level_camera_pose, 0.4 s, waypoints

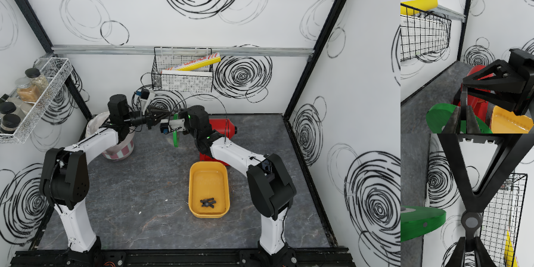R -74 603 624, -46 22 86, -6 -97 22, 12. L -131 599 613, 93 9 36, 37 -21 -91, 8. Camera 883, 1 76 64, 100 -1 0
R481651406454522586494403522012 L467650403593509536537479409008

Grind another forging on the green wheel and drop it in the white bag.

R482657407453523585494403523000 L468656405593510535536478409000
